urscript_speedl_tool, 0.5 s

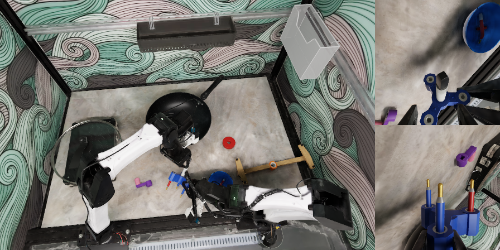R -23 867 251, -65 62 44, -71 -70 -6, 24. L -42 819 323, 25 95 -16, 71 -30 -64, 42. Camera 968, -2 86 52, 100 3 0

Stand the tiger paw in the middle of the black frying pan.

speedl(in_tool([0.000, 0.000, 0.000, 0.00, 0.00, 0.00]), a=5) # right
rq_move(255) # right
speedl(in_tool([-0.006, 0.007, 0.036, 0.00, -0.02, 0.01]), a=5) # left
rq_move(138) # left
